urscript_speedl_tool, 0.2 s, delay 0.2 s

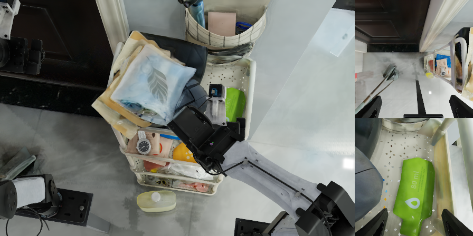R 111 958 317, 27 74 61, 96 -23 -14, 76. L -329 768 404, 6 89 45, 99 1 -15, 94. Camera 1299, 0 95 32, 100 0 0

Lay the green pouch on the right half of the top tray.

speedl(in_tool([0.014, 0.018, -0.074, 0.00, 0.00, 0.00]), a=5) # right
rq_move(52) # right
speedl(in_tool([0.000, 0.000, 0.000, 0.00, 0.00, 0.00]), a=5) # left
rq_move(0) # left
